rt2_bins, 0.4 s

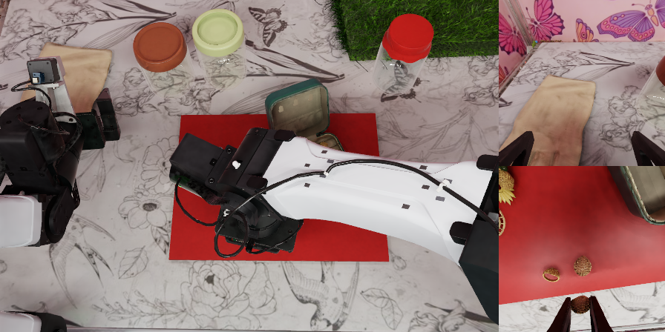R 172 29 49, 0 2 -100, -22 -98 -2, 19. L 380 319 90, 92 13 -38, 11 -99 -7, 95. Camera -1 4 720, 39 6 -92, 2 -100 -6

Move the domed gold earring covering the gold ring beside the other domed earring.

0 133 104 114 124 129 127 208 128 128 128 128 128 128 0
